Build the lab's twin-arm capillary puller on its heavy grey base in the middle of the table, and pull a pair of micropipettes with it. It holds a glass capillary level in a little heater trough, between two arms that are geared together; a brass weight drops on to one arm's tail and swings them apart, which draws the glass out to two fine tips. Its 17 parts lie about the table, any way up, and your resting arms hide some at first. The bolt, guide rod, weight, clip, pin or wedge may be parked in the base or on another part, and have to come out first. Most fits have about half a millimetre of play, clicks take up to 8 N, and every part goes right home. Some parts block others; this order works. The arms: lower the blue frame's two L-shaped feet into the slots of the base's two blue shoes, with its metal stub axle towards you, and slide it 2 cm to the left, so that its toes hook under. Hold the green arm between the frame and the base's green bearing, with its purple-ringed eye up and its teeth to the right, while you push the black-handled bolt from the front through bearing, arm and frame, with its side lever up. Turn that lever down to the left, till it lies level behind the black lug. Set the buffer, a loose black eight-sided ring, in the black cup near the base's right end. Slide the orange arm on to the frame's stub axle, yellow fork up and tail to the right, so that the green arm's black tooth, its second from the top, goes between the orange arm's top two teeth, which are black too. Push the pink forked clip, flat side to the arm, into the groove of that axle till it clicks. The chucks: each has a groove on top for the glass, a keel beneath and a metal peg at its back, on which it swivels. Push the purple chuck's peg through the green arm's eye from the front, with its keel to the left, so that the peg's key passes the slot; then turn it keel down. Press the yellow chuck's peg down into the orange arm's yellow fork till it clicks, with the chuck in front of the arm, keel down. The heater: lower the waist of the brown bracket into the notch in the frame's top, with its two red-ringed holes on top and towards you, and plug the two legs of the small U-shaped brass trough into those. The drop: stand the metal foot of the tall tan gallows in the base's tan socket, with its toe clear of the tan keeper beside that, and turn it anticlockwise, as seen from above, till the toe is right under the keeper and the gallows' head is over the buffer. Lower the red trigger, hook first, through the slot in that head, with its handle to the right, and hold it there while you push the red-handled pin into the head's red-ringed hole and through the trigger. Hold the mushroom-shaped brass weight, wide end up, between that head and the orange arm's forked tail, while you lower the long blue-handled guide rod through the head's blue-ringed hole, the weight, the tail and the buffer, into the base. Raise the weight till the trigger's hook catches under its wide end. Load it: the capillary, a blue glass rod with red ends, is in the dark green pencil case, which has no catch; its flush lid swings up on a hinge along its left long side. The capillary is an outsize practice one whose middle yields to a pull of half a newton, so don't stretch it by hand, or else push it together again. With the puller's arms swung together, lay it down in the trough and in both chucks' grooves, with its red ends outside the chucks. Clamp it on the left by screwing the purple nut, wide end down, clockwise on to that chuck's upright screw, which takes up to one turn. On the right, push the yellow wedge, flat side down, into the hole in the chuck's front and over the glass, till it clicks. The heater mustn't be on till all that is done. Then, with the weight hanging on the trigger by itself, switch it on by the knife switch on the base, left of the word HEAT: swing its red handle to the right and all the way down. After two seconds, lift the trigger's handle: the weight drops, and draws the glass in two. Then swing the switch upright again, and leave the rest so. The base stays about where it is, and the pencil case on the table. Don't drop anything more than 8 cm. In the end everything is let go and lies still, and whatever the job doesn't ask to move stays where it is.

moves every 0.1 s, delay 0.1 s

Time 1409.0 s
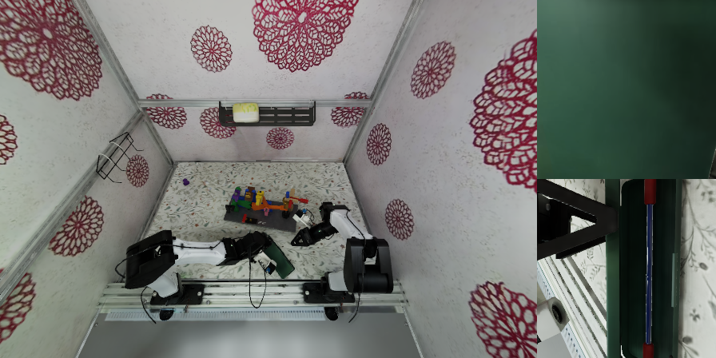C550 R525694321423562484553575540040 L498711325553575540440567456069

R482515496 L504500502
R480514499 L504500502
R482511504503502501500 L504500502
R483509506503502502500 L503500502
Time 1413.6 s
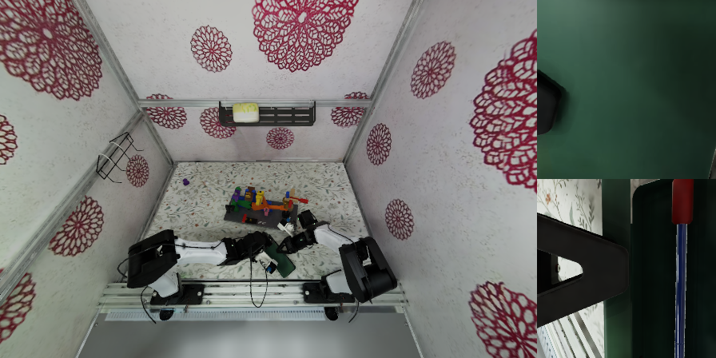C550 R508707317422560484551577539012 L499711326554574541441568456069

R503503502502500497500
R503503502502500497500
R503503502501501497500
R503503502502501497500
R503503502502500497500
R503503502502500497500
R503503502502500497500
R503503502502501497500
R503503502502501497500
R503503502501501497500
R503503502501500497500
R503503502501500497500
R503503502502500497500
R503503502502501497500
R503503502501501497500
R503503502501501497500
R503503502501500497500
R503503502501501497500
R503503502501501497500
R503503502501501497500
R503503502501501497500
R503503502502500497500
R503503502501501497500
R503503502501501497500
R503503502501500497500
R503503502501500497500
R503503502501500497500
R503503502501501497500
R503503502501500497500 L500499500500500500518
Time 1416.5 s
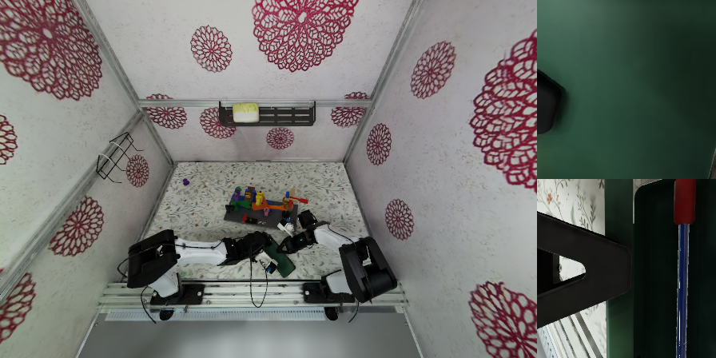C550 R508707317422560484551577539011 L499711326554574541441568456069

R503503502501500497500 L500500500500500500518
R502502502 L500499500500500500514
R502501501
R502501501
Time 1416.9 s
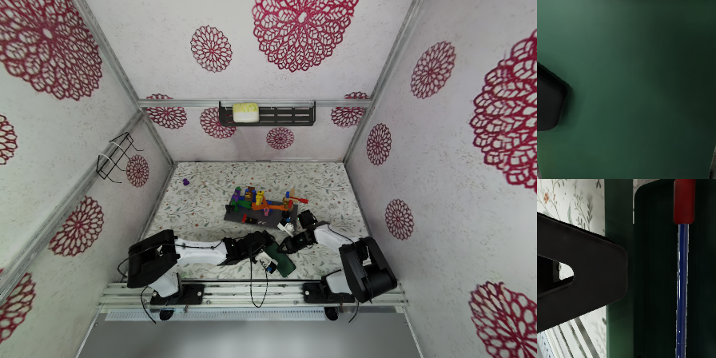C550 R508707317422561484551576540011 L499711326554573541441568456086

R502501501
R502501501
R502501501
R502501501
R502501501
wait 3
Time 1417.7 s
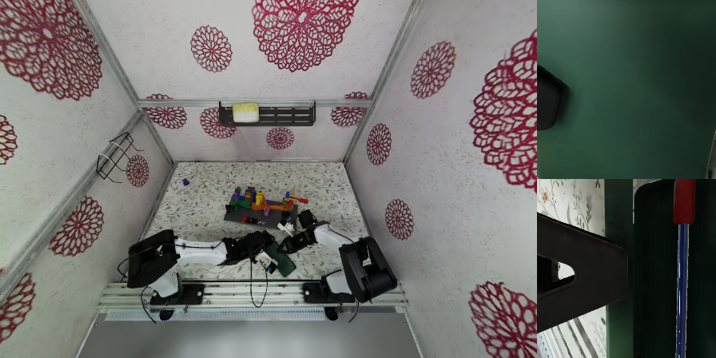C550 R508707317423561484552575541011 L499711326554574541441568456086

L493492495
R500500501 L487484490
R500500501 L482477486
L477479484
L473486483498500504500
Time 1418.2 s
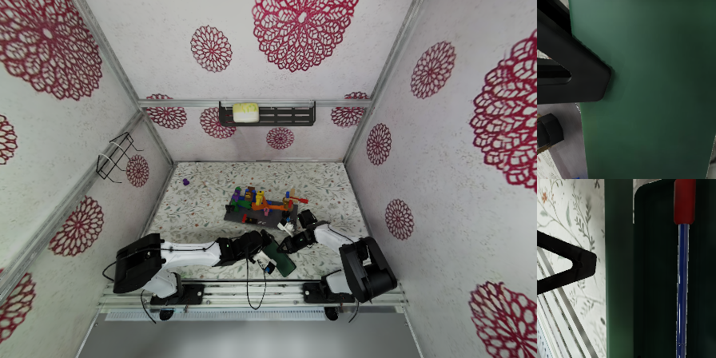C550 R508707317423562484552575541011 L497701323558570542444571458086

L470491483497499506500
R499499499503501496500 L469493486496497505500
R497497498506501492500 L468495491495494504500
R496496497509501489500 L465499498492488501500
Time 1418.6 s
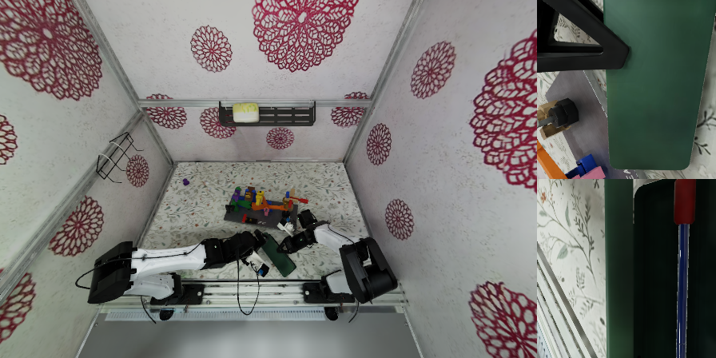C550 R508706317425565486554572543011 L491693319558570542445571456086

R496496496509502487500 L463501503490484498500
R495496497509502487500 L460502508489480496500
R495496497509502487500 L460500510488478495500
R495497497509502488500 L462498509487477494500
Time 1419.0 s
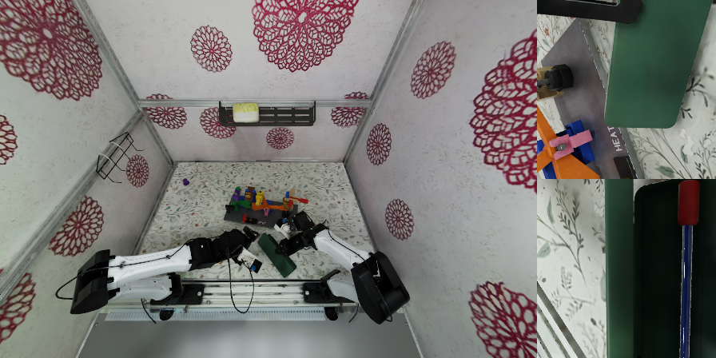C550 R506705315435576493563559551011 L481689321555570546459571443086

R495497497509503488500 L463498509486477493500
R495497497509503488500 L463499508486477493500
R495497498509503488500 L463499508486477493500
R496498498509503488500 L464499507486478493500
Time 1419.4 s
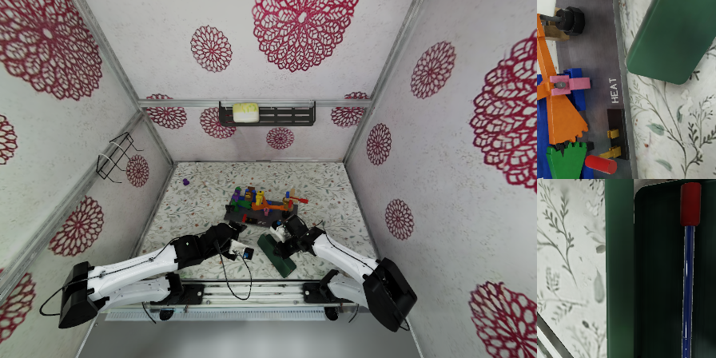C550 R504705314445583501569546556011 L472684325551569551478568430086

R495498498509503488500 L465498507486479492500
R495498497509503487500 L467495507486479491500
R495498497509503487500 L469492506486479490500
R495499497509504488500 L471489506487480489500
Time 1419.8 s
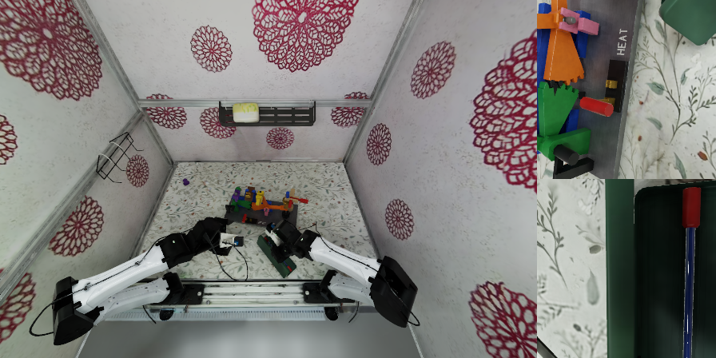C550 R502704313457590510574529561011 L460682329544571555502561421086

R495500497509504488500 L472488506487480489500
R495500497509504488500 L471489506487480489500
R494500497509504488500 L472489506487480489500
R495501497509503488500 L472489506487481489500
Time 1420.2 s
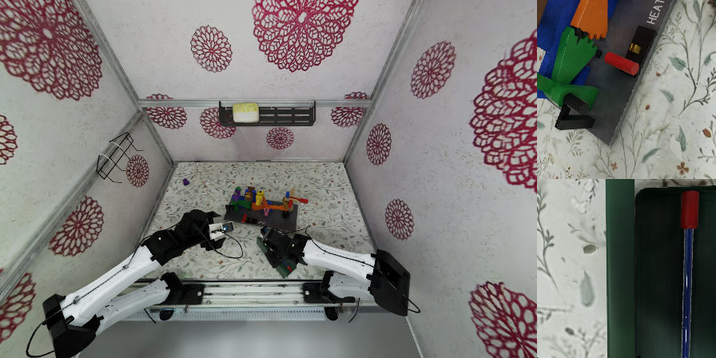C550 R500704311471593522577509563011 L448676333538572559531550419086

R495501497509503488500 L473489505487481489500
R495501497509503488500 L473489505487481489500
R496502496509504488500 L474489505487481488500
R496502496509503488500 L474490505487482488500
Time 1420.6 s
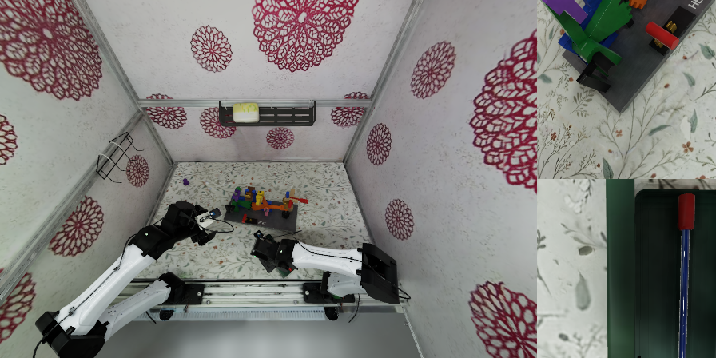C550 R498705310483594531577493563011 L439671336533573560552539424086

R496502496509503488500 L475491506487482488500
R497503496509503488500 L476491505487482488500
R497503496510503488500 L477492506487482488500
R499502497507503492500 L477492505487483488500
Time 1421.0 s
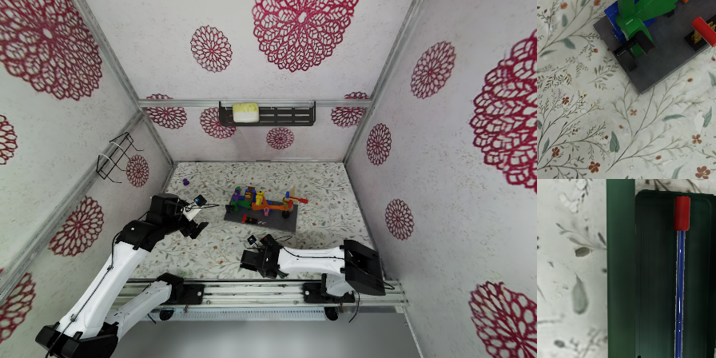C550 R496706308496591541575476561011 L428666339527575561572526436086

R501501499504503496500 L480493505488485489500
L485496503490488490500
L490497501491491491500
L492498501492493492500
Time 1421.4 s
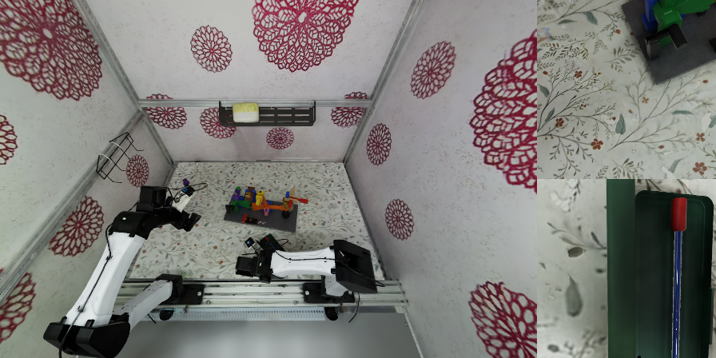C550 R496706308501589545575469558011 L420662342523578558585513449086

R498500499 L493499502493494493500
R497500499 L495500502494495494500
R497500499 L496500501495496495500
R498500499 L496499502496496495500
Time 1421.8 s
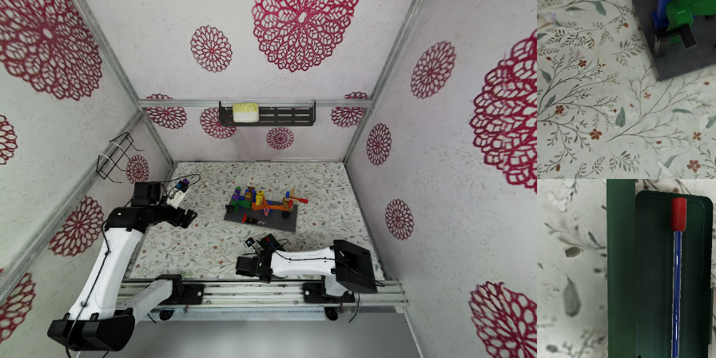C550 R496706308501589545576469558011 L417661342522580556589507455086

R498500499 L495499503496496495500
R498500499 L495499503496495495500
R498500499 L498501503496497496500
R498500499 L500502502497499497500
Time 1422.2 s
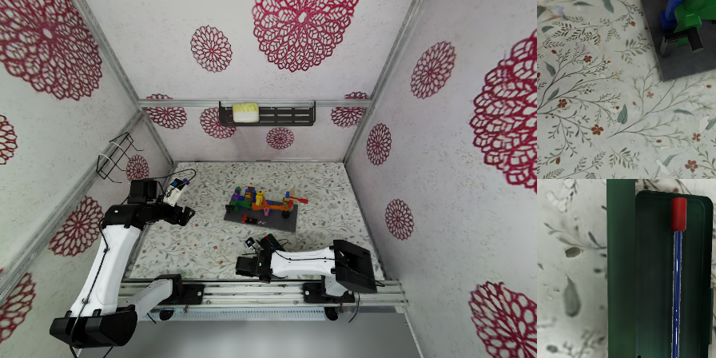C550 R496706308502589545576469558011 L415660343521580556591504460086

R498500499 L501503501498500497500
R498500499 L501503501498501498500
R498500499 L502502501
L502502501
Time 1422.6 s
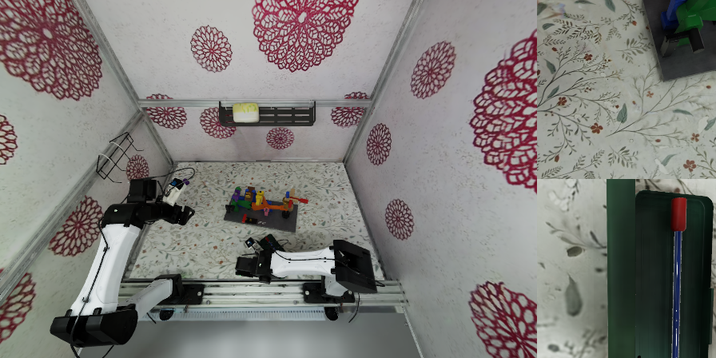C550 R496706308501589545576469558011 L415660343521581555592503461086

L502502501
L502502502
L502502502
L502502502
L502502502
L502502502
L502502502
hold
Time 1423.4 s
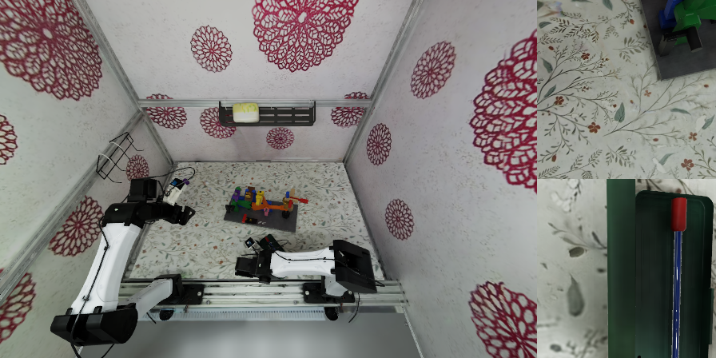C550 R496706308501589545576470558011 L415660343522581554592501460086

hold
hold
R500500501499500500526
R500500501499500500526
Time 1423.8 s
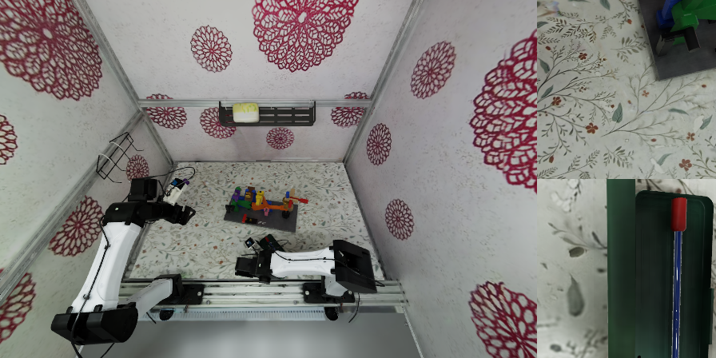C550 R496706308501589545576470558016 L415661343523581554592500460086

R501500501499500500515
hold
R501493495
R501485491
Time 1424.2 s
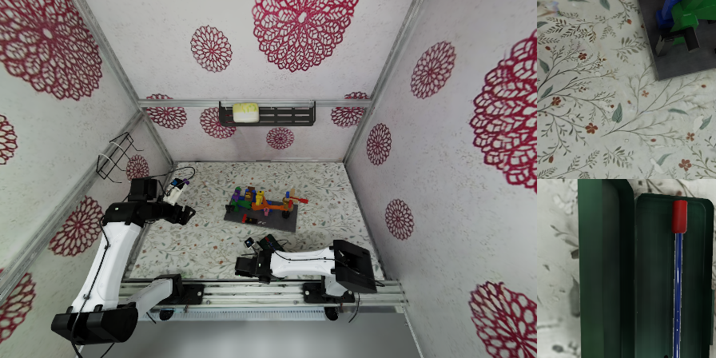C550 R496706308501589546576470558036 L415661343523581554592500460086

R501478488
R503476486
R507476487
R509476488
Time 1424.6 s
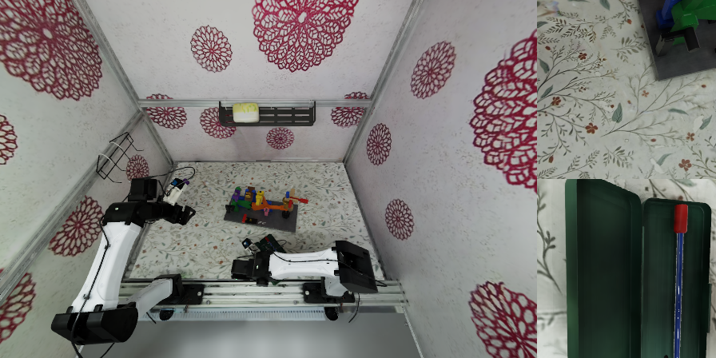C550 R493699304500589545575470559036 L415661343523581554592500460086

R509483492
R509489495
R509495497
R507497498
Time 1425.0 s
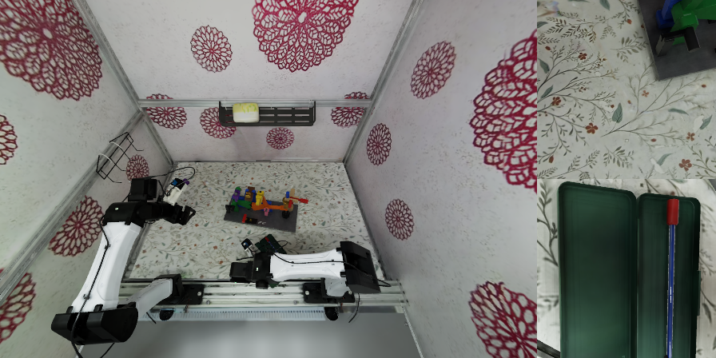C550 R495696303501589545576469558036 L415661343523581554591500460086

R505497498
R504496498
R503496498
R503496498
R503496498
R503496498
R503496498
R503497498
R503496498
R503497499
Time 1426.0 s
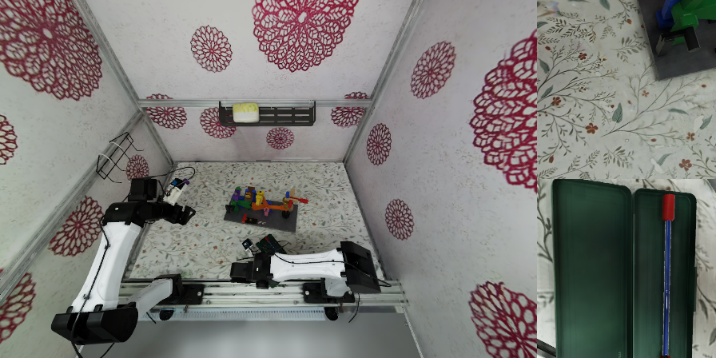C550 R495695303502589545576469558036 L415661343523581554591500460086

R503498499
R502499499
R502499499
R502499499
R502499499
R502499499
R502499499
R502499499
R502500499
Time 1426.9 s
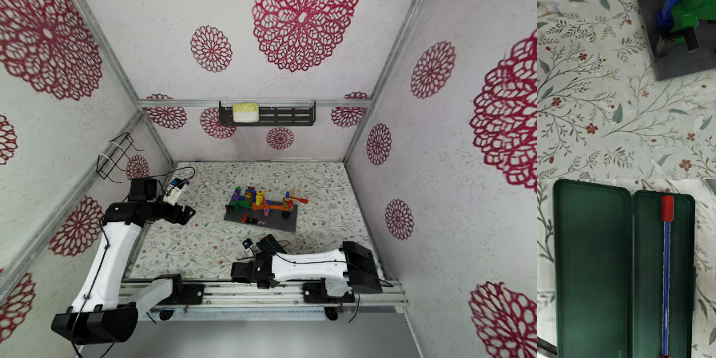C550 R495695303501589545576470558036 L415661343523581554591500460086

R502501499
R502502499
R501502499
R499497506502503502500
R497493513505506504500
R494486522509511507500
R490479530514514510500
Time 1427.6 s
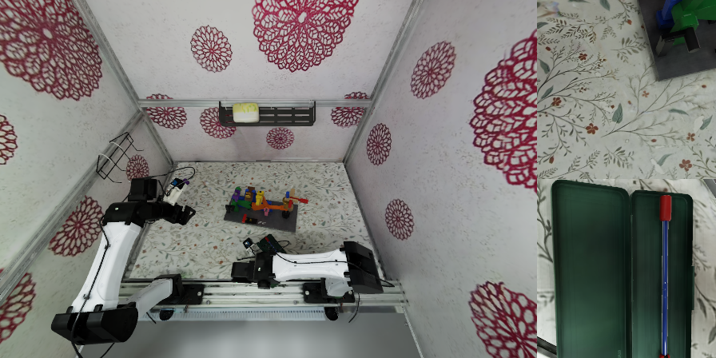C550 R495694303500589546577470556036 L415661343523581554591500460086

R487474537517517512505
R488473539518518511505
R488474540519519511505
R489476541519519510500
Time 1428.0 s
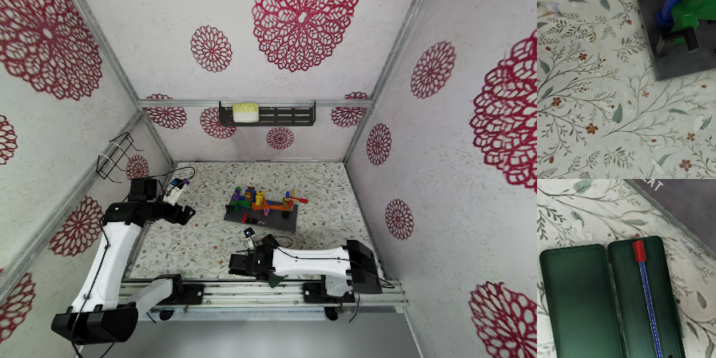C550 R492686312498582557588475540040 L415661343523581554591500460086

R490477541519519510500
R490476541519520510500
R489475541520520511500
R488475540520520511500
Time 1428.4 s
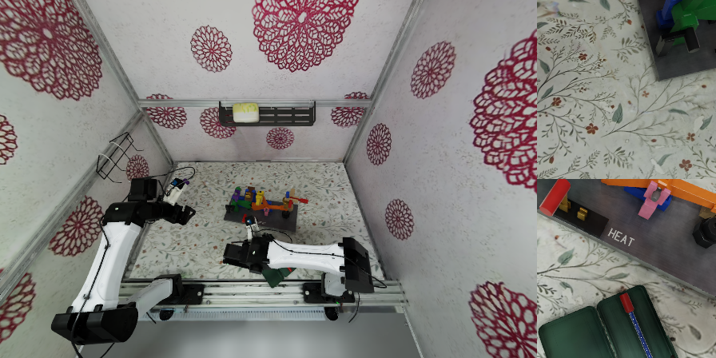C550 R488678322501573569596480520042 L415661343523581554591500460086

R490475540520520510500
R491474540520520510500
R493476538519518509500
R495478536518517508500
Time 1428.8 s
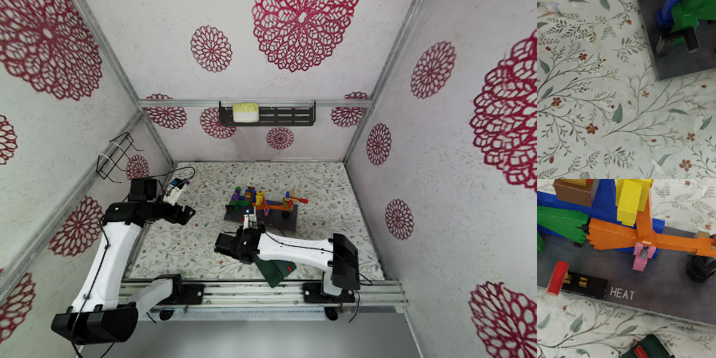C550 R483670334507560580600492498042 L415661343523581554591500460086

R497483529516514506500
R497486525513512504500
R500493517510509501500
R501496513507506500500
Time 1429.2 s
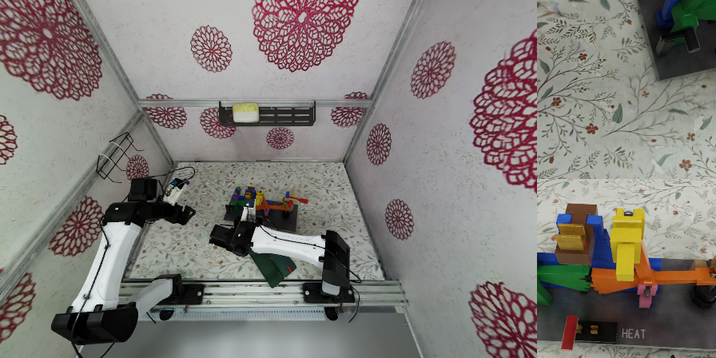C550 R482665340511553584599500487042 L415661343523581554591500460086

R502500509505504498500
R502501508504503498500
R502501508504503497500
R501501508504503497500
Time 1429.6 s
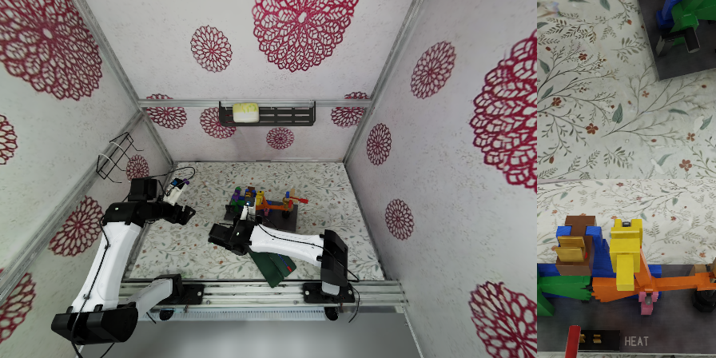C550 R482664340512551585599502485042 L415661343523581554591500460086

R501501508504502497500
R501502508503502497500
R501502507503502497500
R501502507503502498500
R501502507503502497500
R500502507503502497500
R500502507503502497500
R500502507503502497500
R500502508503502497500
R500502507503502498500
